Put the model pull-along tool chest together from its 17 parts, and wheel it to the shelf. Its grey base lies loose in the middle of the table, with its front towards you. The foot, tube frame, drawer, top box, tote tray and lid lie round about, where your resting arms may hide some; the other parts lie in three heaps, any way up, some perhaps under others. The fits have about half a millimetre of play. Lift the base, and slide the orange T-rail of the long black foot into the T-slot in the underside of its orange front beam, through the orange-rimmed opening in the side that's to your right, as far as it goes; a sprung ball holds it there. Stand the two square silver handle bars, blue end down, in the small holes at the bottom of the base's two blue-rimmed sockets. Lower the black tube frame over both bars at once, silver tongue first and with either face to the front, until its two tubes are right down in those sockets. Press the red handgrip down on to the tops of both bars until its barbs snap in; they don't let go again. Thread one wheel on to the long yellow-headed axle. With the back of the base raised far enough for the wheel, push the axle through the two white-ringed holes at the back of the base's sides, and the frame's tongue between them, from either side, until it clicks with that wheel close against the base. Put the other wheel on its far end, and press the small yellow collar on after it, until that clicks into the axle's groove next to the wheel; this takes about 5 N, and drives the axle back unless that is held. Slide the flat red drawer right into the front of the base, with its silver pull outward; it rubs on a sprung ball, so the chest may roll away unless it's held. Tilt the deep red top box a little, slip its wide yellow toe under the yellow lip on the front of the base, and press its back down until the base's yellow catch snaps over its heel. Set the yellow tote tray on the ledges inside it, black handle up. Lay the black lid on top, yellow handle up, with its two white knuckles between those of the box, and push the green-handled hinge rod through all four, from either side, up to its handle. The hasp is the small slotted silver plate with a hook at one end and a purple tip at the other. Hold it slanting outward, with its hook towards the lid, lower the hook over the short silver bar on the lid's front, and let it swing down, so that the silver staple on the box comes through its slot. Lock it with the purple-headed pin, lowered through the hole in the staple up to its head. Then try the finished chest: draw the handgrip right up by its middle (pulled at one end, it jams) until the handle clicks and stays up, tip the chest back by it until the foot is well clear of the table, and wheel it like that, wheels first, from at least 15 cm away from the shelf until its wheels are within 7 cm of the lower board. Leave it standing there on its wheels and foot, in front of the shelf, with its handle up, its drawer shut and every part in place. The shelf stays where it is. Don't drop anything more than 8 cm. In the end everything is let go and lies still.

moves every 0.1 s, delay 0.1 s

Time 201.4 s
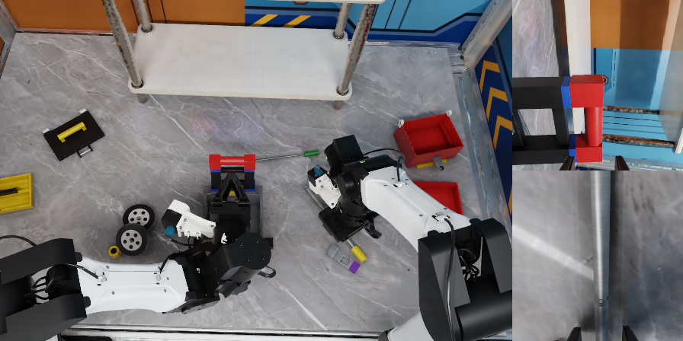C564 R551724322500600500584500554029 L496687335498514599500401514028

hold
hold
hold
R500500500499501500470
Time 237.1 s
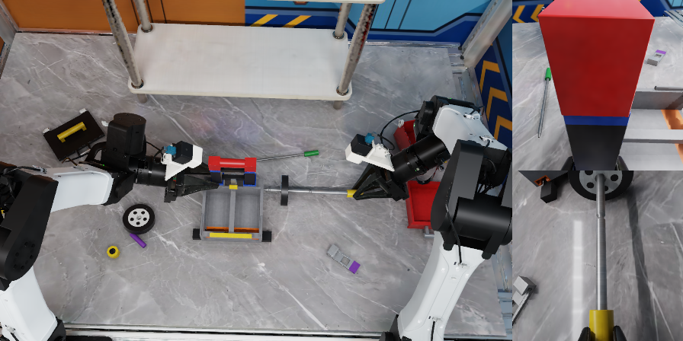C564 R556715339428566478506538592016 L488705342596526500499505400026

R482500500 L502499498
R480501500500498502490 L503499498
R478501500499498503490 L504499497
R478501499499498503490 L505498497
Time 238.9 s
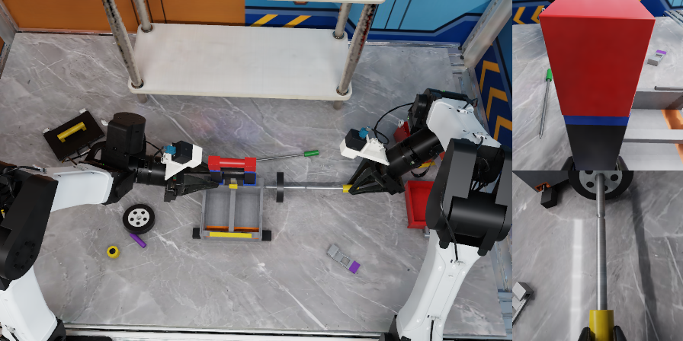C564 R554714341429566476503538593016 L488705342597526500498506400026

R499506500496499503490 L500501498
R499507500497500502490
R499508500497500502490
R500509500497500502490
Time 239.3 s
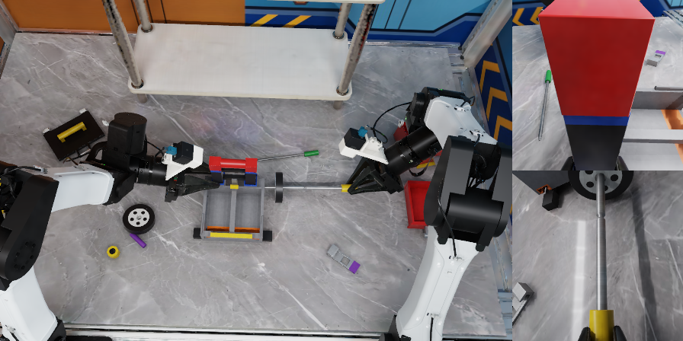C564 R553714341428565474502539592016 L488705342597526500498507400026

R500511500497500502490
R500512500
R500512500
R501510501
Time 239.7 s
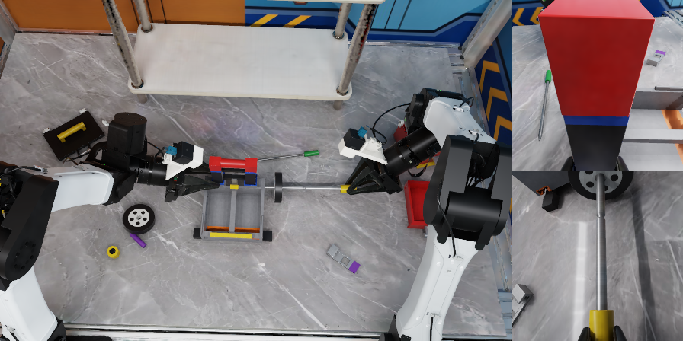C564 R553715341428564473502540592016 L488705342597526500498507400026

R501508501
R501507502
R501505503
R501504503
R501503503
R501504501
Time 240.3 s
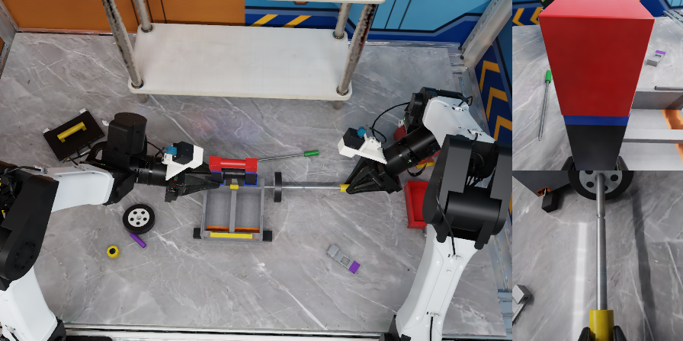C564 R552715342428564473501540592016 L488705342597526500498507400026

R501505499
R500505498
R500505497
R500505495
R500505494
R498505496
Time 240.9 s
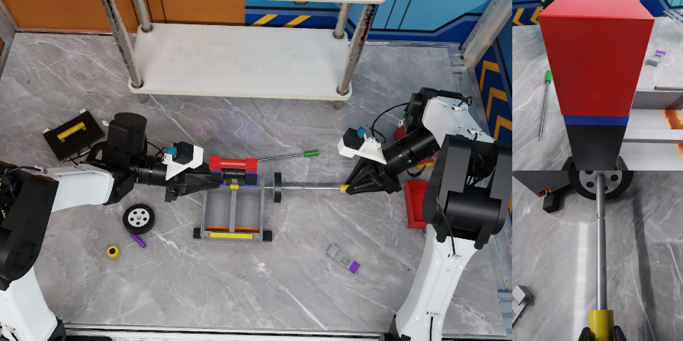C564 R552715341427563473501540591016 L488705342597526500498507400026

R495504497
R495503498
R493503498
R493502499
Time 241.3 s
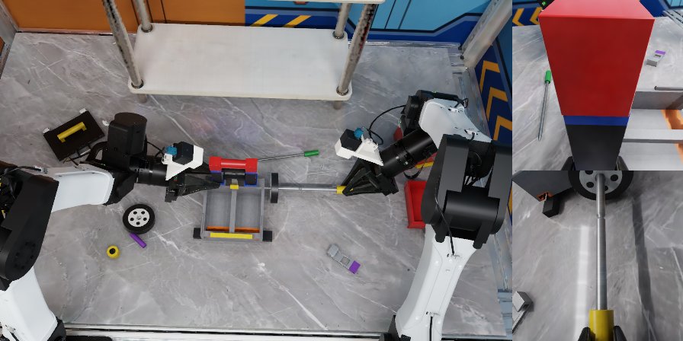C564 R550716341426562473501541591016 L488705342597526500498507400026

R494502499
R495502499
R495502499
R496501499
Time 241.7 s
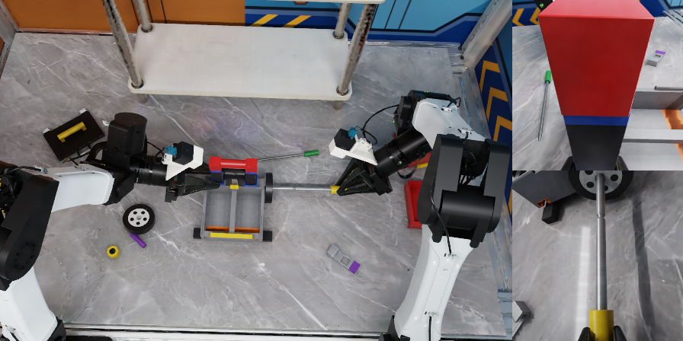C564 R547716341426561472501542591016 L488705342597526500498507400026

R495501500
R494501500
R495501500
R495502500
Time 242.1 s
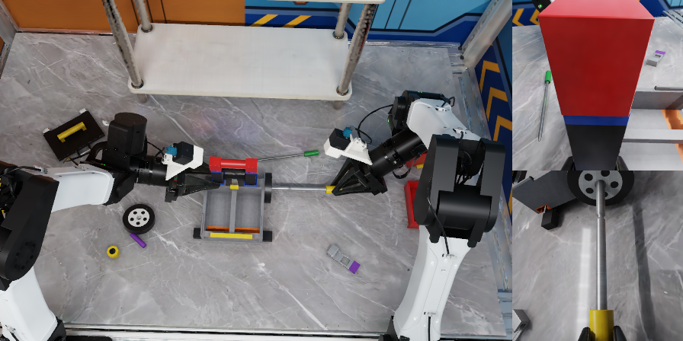C564 R545716341426561472500542591016 L488705342597526500498507400026

R495502500
R495502500
R495502501
R495502501
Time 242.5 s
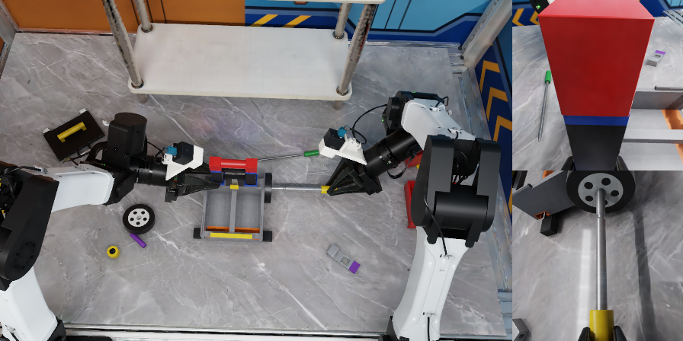C564 R542716341426561472500542591016 L488705342597526500498507400026

R495502501
R495502501
R494502502
R493502502
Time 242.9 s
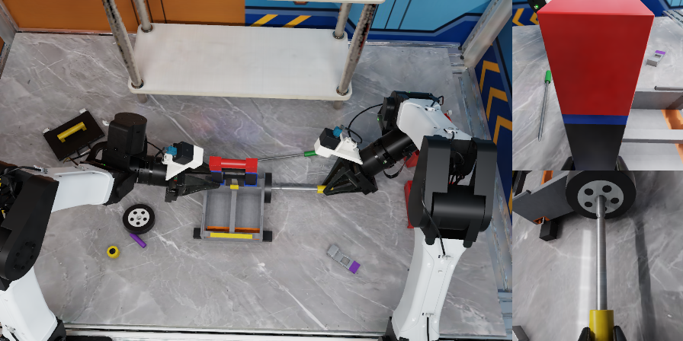C564 R541716341426561472501543590016 L488705342597526500498507400026

R495502502
R498502502503500498490
R500502501503500499490
R501502502503500499490
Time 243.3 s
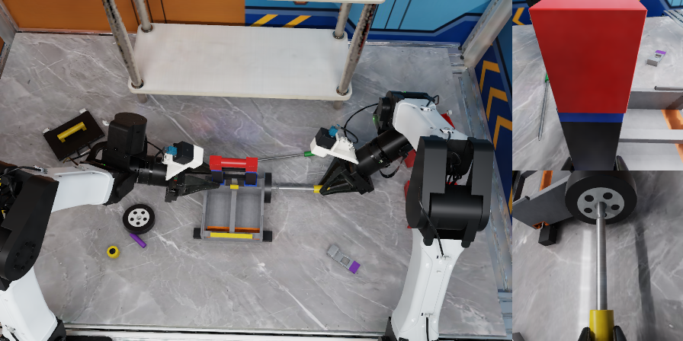C564 R539716341426562472501543590016 L488705342597526500498507400026

R501502502
R501502502
R501502502
R501502502
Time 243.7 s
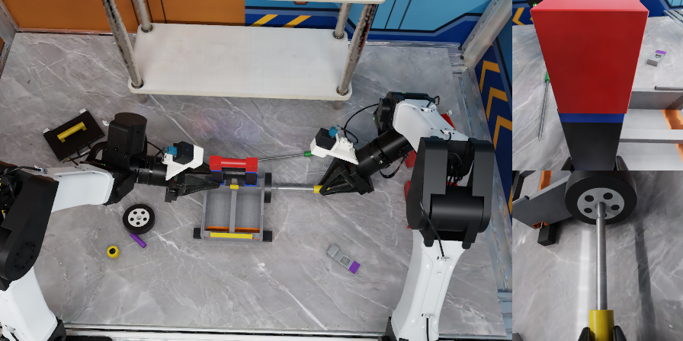C564 R539716341426562472501542591016 L488705342597526500498507400026

R501502502
R501502502
R501502501
R501502501
R501502501
R501502501
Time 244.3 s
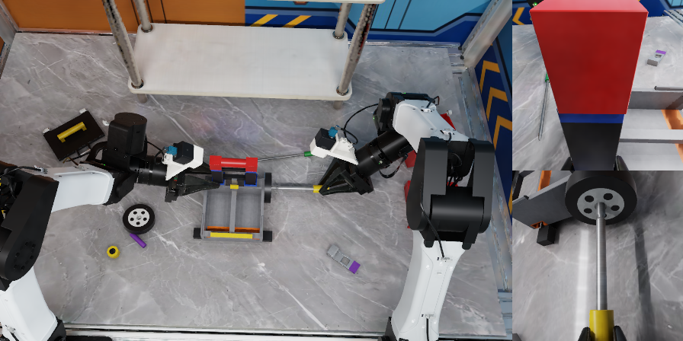C564 R539716341427562473501541591016 L488705342597526500498507400026

R501502501
R501502501
R501502501
R501502501
R501501501
R501501501
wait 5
R492501501
R482501500
R474500500
R469499499501501500490 L500500498
R467498499 L500500498
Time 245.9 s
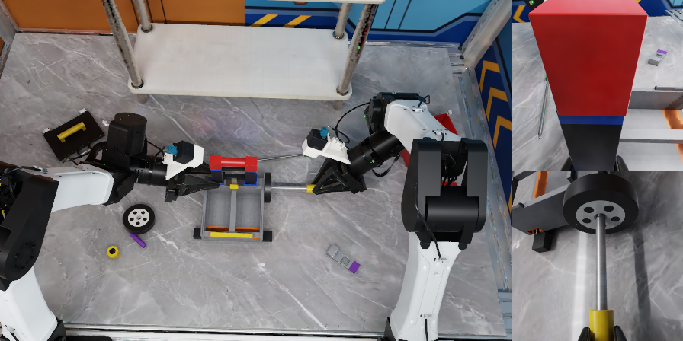C564 R534716342428564473500540592016 L488705342596527501499505400026

R467498498500503501490 L500499498
R468497499499503502490 L500499498
R467497499499503504490 L501499497
R472495499499503505490 L501499498
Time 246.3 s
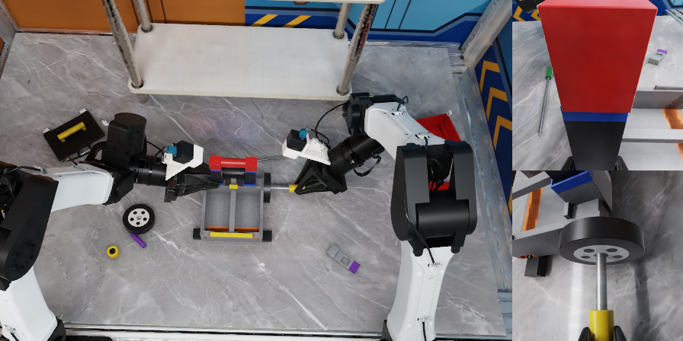C564 R525716342429566474501538593016 L488705342596527501499505400026

R474494500500502506490 L501498498
R475493500499501506490 L501498498
R477493499499501507490 L501498497
R480492500499501507490 L501498498
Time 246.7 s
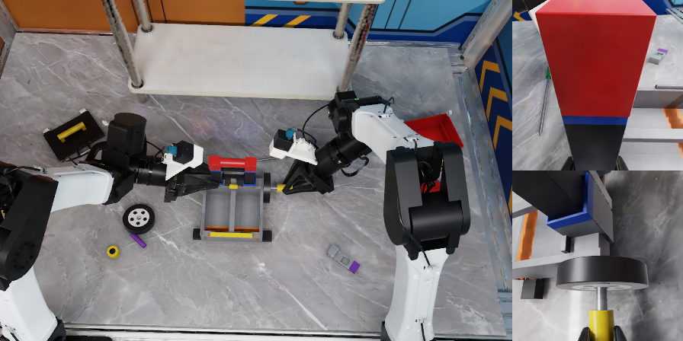C564 R519716342429566475502538593016 L488705342596527501499505400026

R484492500499501507490 L501498497
R484492499499501507490 L501498498
R482491499499501508490 L501498498
R480491499499500508490 L501498498
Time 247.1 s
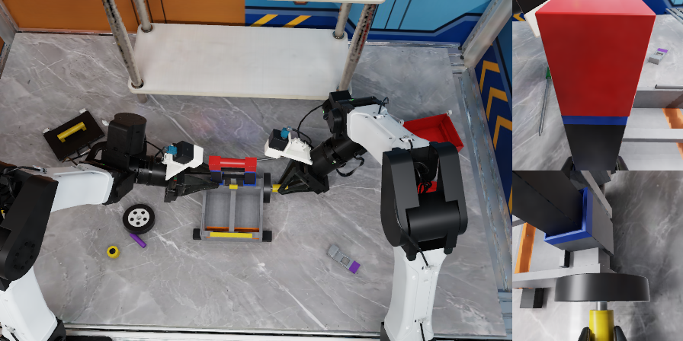C564 R517716342429566475502538592016 L488705342596527501499505400026

R480490499500500509490 L501498498
R483490499499500509490 L501498498
R483490499499500508490 L501498498
R483490499500500509490 L501498498
R483490499500500509490 L501498498
R483490499500500509490 L502498498
R483490499499500509490 L501498498
R483490499500500509490 L501498498
R483490499500500508490 L501498498
R483490499500500509490 L501498498
R489494499500500505490 L501499498500501499517
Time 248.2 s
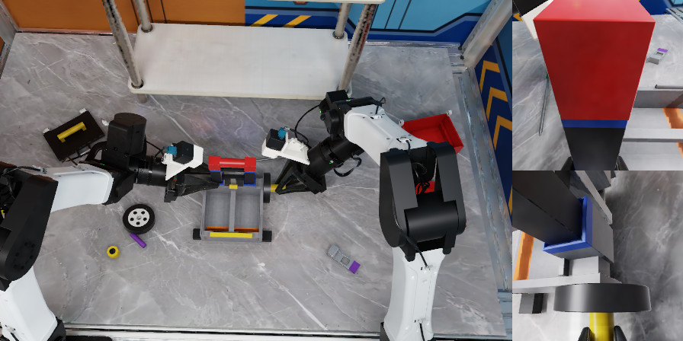C564 R516716342429566475502538592016 L488705342596527501499505400026

R495498500500500502490 L501499499500500500517
R495497499 L500499498498500499512
R497493496497501504490 L497501500494498500500
R497493496496501504490 L490500501492498500500
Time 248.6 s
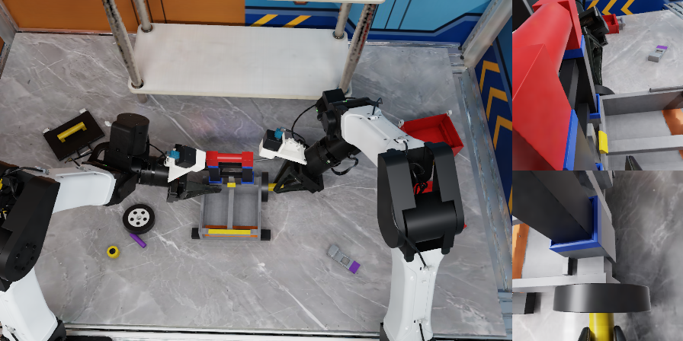C564 R515718343430568476502535594016 L489705341596527500497513401041

R497493496496500504490 L486498501492498500500
R497493496497500504490 L482497500493498500500
R497493496497501504490 L480494499494499500500
R497493496496501504490 L471489497495500499500
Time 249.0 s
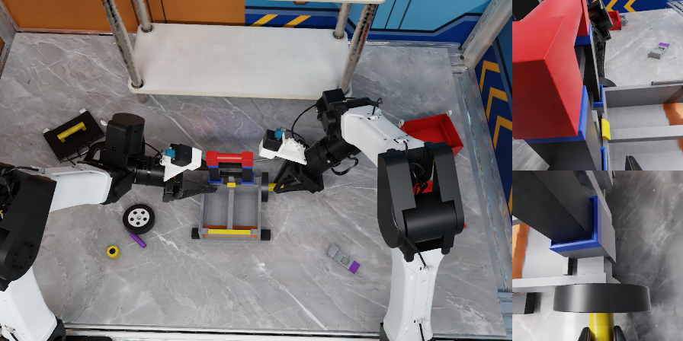C564 R515718343430568476502535594016 L486706342596528502499510401041

R497493496497501504490 L462486496495501499500
R497494496497500504490 L468487496495501498500
R497494497497500504490 L467488495494500501500
R497494498498500504490 L466491491492499504500
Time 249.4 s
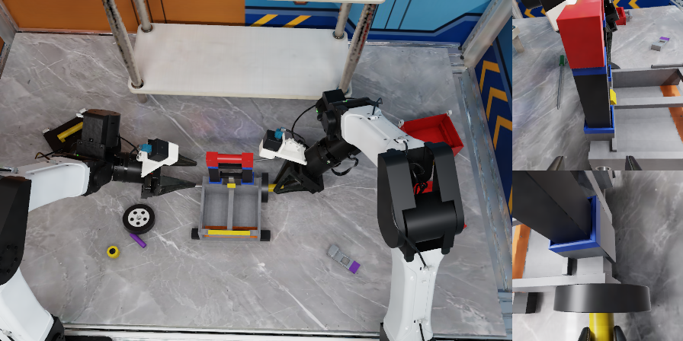C564 R515717342430567475502536593016 L475704344595530504502510400041

R497495499499500503490 L461491491490498506500
R497497501 L461494490488494510500
R497497502 L466499486485492514500
R498498502 L478502483482490518500
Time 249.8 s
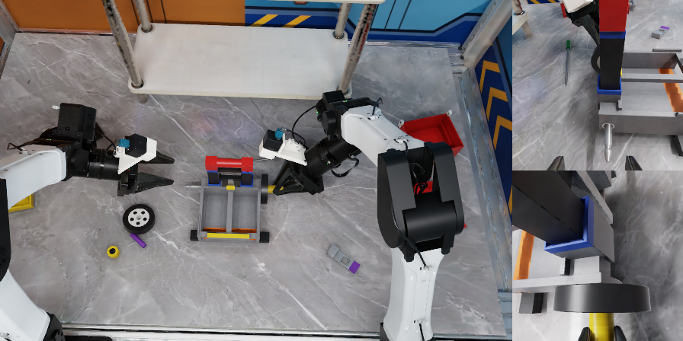C564 R515717341429566474502539592016 L464702343593537507505507400041

R498498502 L485502487481489520500
R498499502 L488503491481487521540
R498499502 L489504494480485521540
R499499502 L491504494480485521525
